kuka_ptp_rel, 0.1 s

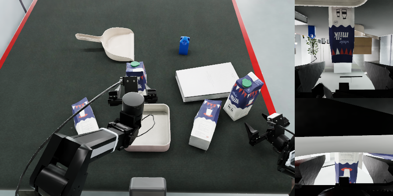R joints -32 140 64 60 -59 -15, 492 -389 49, 87 46 -17, -47 88 -1, 85. L joints -25 120 71 35 -28 -6, 551 78 184, 97 5 -23, -5 100 0, 85. Camera -2 -1 853, 60 3 -80, 2 -100 -3

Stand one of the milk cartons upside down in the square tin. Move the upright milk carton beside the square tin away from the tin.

R: PTP_REL {A1 0.00, A2 0.05, A3 -0.02, A4 -0.01, A5 -0.01, A6 0.00}
L: PTP_REL {A1 -0.04, A2 0.61, A3 0.83, A4 -0.19, A5 -0.07, A6 -0.02}
